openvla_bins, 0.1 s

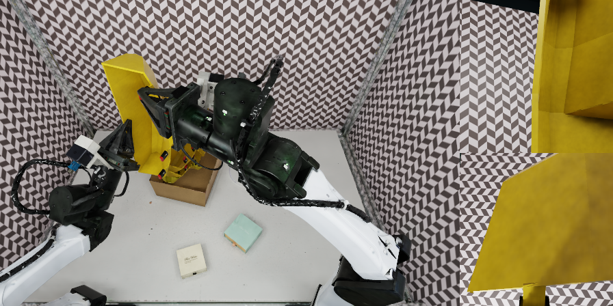R -138 -93 441, -83 -48 28, -8 60 79, 14. L -223 -61 574, 38 -92 -7, 89 39 -22, 3. Camera 870, 0 -64 -77

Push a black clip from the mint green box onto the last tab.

126 130 126 128 127 127 0 128 129 127 130 128 128 0
